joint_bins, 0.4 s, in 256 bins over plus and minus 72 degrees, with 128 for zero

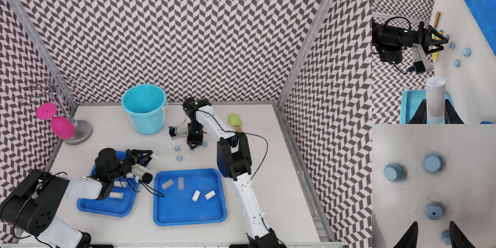R joints 24 144 135 -77 -7 -65, 447 -83 45, -1 12 -99, 100 -1 -2, 41. L joints -19 91 25 50 30 91, 341 95 123, 61 -75 -25, -26 10 -96, 23. Camera -124 -63 881, 64 1 -77, 0 -100 -1

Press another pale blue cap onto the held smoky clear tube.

128 126 123 134 128 128 114 128 128 128 128 128 128 48
